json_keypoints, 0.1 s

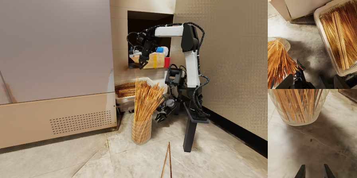R 197 38 82, 65 34 -68, 59 -79 18, 28. L 349 3 523, 33 -17 -93, 8 -97 21, 63. Camera 252 908 681, 15 -92 -35, -99 -16 0
{"right": {"points": [118.3, -2.1, 163.9, 182.7, 56.8, 78.1, 210.8, 19.4, 86.7]}, "left": {"points": [309.0, 23.6, 634.1, 352.4, -37.6, 531.7, 346.0, 43.2, 514.3]}}

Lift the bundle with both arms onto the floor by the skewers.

{"right": {"points": [140.1, -22.3, 191.8, 200.6, 19.3, 93.8, 224.7, -21.5, 103.4]}, "left": {"points": [320.0, -1.1, 621.3, 369.4, -62.3, 521.8, 358.6, 16.5, 501.8]}}
